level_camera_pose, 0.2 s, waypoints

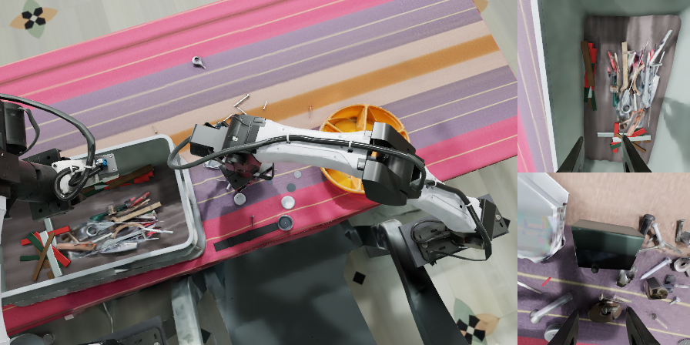R -24 894 225, 2 100 -1, 82 -1 57, 42. L -321 691 152, 13 98 13, 30 9 -95, 33. Camera 908, 0 97 25, 100 0 0
R494724306502600499582499557042 L420673288513598513530509405033

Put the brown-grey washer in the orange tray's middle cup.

R494725306502600499582499557037 L420673288513598513530509405032
